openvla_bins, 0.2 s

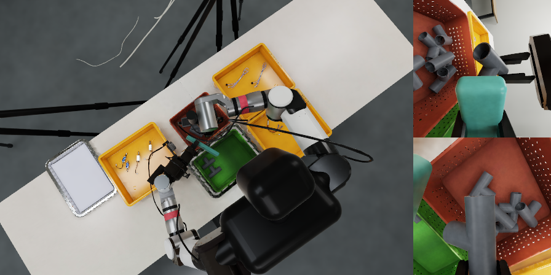R -5 -58 1107, 0 10 99, -10 -99 10, 23. L -55 28 1118, 44 -85 28, 27 -17 -95, 28. Camera 1271, 0 -11 -99

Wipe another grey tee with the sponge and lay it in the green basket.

128 128 128 128 128 128 0 137 110 133 128 129 128 0
